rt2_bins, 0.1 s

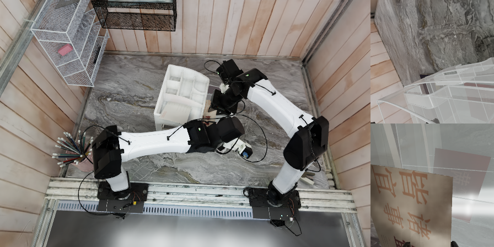R 294 -50 173, 6 39 -92, -19 -90 -39, 31. L 205 -103 194, 58 -46 -68, -52 44 -73, 0. Camera -166 42 934, 47 2 -88, 4 -100 0

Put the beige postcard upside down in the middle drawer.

0 128 127 130 137 127 128 169 128 128 128 128 128 128 255
